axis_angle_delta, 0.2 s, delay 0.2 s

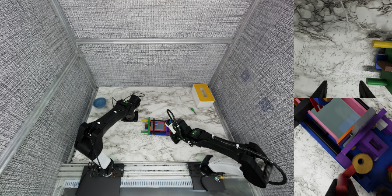R 209 -115 72, 40 34 -85, 65 -76 -1, 14. L 299 165 130, 24 1 -97, 1 -100 -1, 43. Camera -138 52 897, 64 0 -77, 0 -100 -1

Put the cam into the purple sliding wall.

right position: 1.0 0.1 0.0; rotation: 0.97 -0.21 -0.13 0.3; gripper: 0.0
left gripper: 4.4
